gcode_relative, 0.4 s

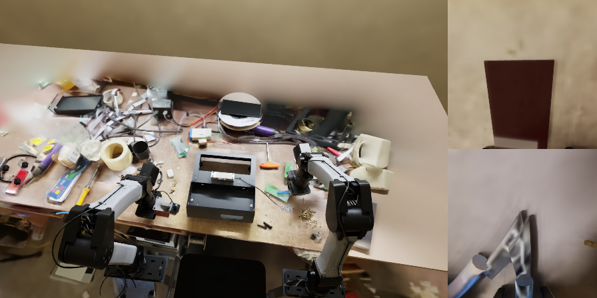R 339 -251 14, -3 6 -100, -96 -27 1, 24. L 200 298 13, -1 1 -100, -100 8 1, 49. Camera -97 11 971, 54 3 -84, 9 -100 2

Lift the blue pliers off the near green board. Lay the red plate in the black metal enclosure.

T1 G91 G1 X0.3 Y0.9 Z2.0 A0.0 B-0.2 C0.1 S20.7
T2 G91 G1 X-0.9 Y0.2 Z0.3 A0.0 B0.0 C0.0 S45.2
